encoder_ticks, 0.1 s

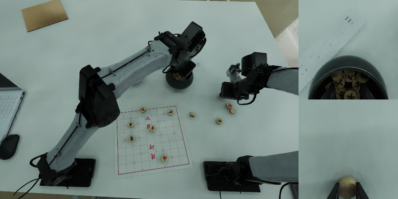R joints -7 98 52 -32 0 -1, 322 -352 18, 22 -3 -98, -12 -99 0, 25. L joints -47 149 143 -53 0 0, 418 -151 87, 34 -38 -86, -74 -67 0, 36. Camera 58 -3 561, 40 1 -92, 2 -100 -1
1964,3164,2644,1687,2049,2039,25,1509,3742,3672,1448,2050,2043,36

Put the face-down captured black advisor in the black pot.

1966,3169,2662,1658,2045,2040,14,1511,3682,3642,1440,2055,2036,36
